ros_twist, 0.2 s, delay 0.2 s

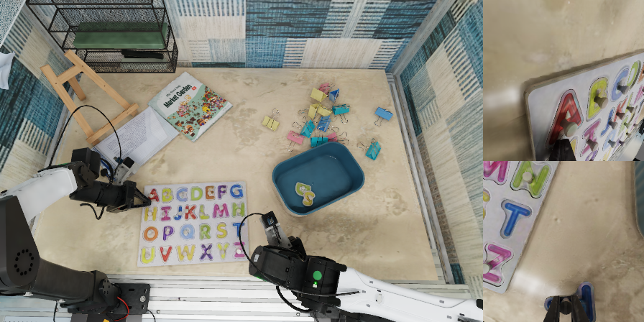R 129 -114 53, 45 20 -87, 42 -91 1, 8. L 248 243 18, 3 -65 -76, 6 -76 65, 0. Camera 47 -41 791, 40 2 -92, 2 -100 -1

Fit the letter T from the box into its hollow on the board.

right_twist: {linear: {x: 0.026, y: 0.056, z: 0.016}, angular: {x: -0.06, y: 0.06, z: 0.68}}
right_gripper: {position: 0.000}
left_twist: {linear: {x: 0.000, y: 0.000, z: 0.000}, angular: {x: 0.00, y: 0.00, z: 0.00}}
left_gripper: {position: 0.000}
